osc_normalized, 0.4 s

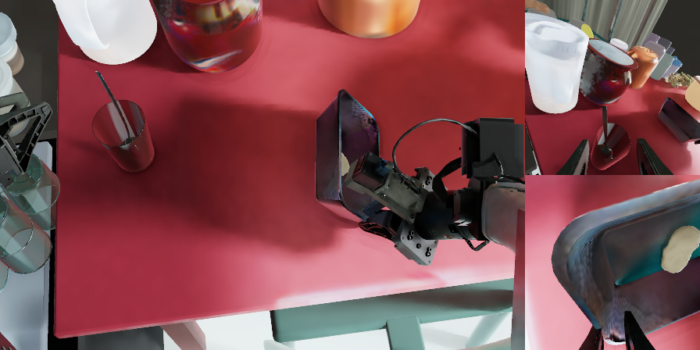R 318 -112 29, 32 67 -67, 88 -47 -5, 20. L 443 269 197, 70 -69 -19, -62 -71 33, 45. Camera -4 -4 866, 43 2 -90, -11 -99 -8

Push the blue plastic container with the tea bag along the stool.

[0.004, 0.002, -0.002, 0.003, 0.000, 0.007, 0.57, 0.000, 0.000, 0.000, 0.000, 0.000, 0.000, 0.03]
